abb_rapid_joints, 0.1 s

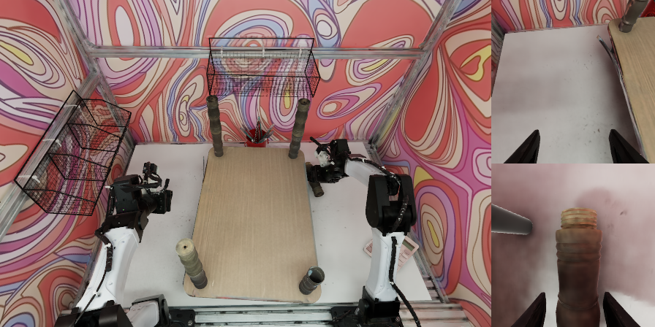R joints 1 127 92 -32 -18 -1, 506 -240 34, 37 32 -87, 15 -95 -28, 56. L joints 10 64 46 -21 12 11, 342 326 190, 77 -8 -63, -10 -99 0, 65. Camera -112 61 894, 63 -2 -78, -2 -100 1
T_ROB_R: MoveAbsJ [1.2,127.1,92.4,-31.7,-18.0,-1.1], vmax, fine, tool0;
T_ROB_R: g_MoveTo 55.9;
T_ROB_L: MoveAbsJ [9.5,64.4,45.7,-21.0,11.9,10.7], vmax, fine, tool0;
T_ROB_L: g_MoveTo 65.2;

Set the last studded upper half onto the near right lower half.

T_ROB_R: MoveAbsJ [1.7,128.5,93.1,-29.7,-16.7,-0.4], vmax, fine, tool0;
T_ROB_R: g_MoveTo 55.5;
T_ROB_L: g_MoveTo 65.9;
